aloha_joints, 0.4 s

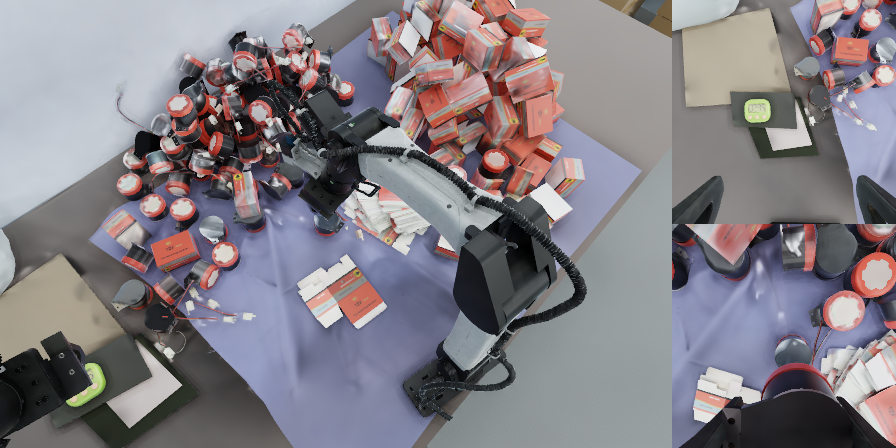R joints 5 100 86 -61 -6 -15, 380 -180 145, 26 12 -96, 36 -93 -2, 64. L joints 13 77 97 -83 5 12, 278 279 299, 46 1 -89, 0 -100 -2, 94. Camera 54 0 800, 37 -23 -90, -53 -85 0
[0.228, 1.348, 1.696, -1.447, 0.090, 0.212, 1.00, 0.084, 1.743, 1.503, -1.058, -0.098, -0.268, 0.68]

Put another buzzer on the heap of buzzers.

[0.228, 1.348, 1.696, -1.447, 0.090, 0.212, 1.00, 0.262, 1.831, 1.521, -0.969, -0.048, -0.164, 0.61]
